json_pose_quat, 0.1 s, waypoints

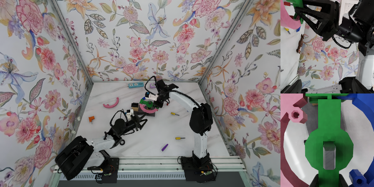R 383 -53 122, 13 31 -94, 93 -36 0, 24. L 237 32 198, 50 -86 1, 15 9 98, 68. Camera -128 70 892, 63 -1 -77, -1 -100 0
{"right": {"position": [0.383, -0.053, 0.122], "rotation": [0.096, -0.811, -0.559, -0.143], "gripper": 0.024}, "left": {"position": [0.237, 0.032, 0.198], "rotation": [0.698, 0.662, 0.244, 0.122], "gripper": 0.068}}

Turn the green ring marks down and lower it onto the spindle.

{"right": {"position": [0.384, -0.052, 0.108], "rotation": [0.094, -0.811, -0.558, -0.146], "gripper": 0.000}, "left": {"rotation": [0.695, 0.666, 0.244, 0.121]}}
